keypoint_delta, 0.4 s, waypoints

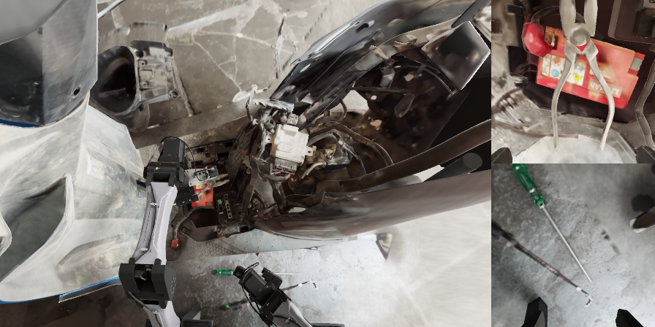R 60 1061 -57, -5 97 25, 51 -19 84, 53. L -191 906 245, 5 99 16, 30 14 -94, 92. Camera 1357, 0 94 33, 100 0 0

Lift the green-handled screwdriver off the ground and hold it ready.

R416640493512501490456495508 L501502500498500494500504496
